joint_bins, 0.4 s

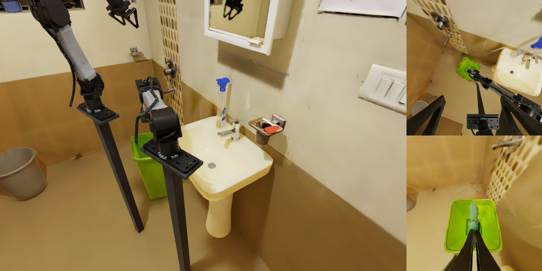R joints 60 185 125 23 3 2, 329 330 -48, 44 67 -60, 84 -55 -1, 6. L joints 13 78 99 -82 5 12, 283 279 493, 48 2 -88, -1 -100 -2, 93. Camera -319 -622 638, 63 50 -60, 62 -78 0

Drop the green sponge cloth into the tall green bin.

128 136 142 124 127 125 0 128 128 128 128 128 128 255
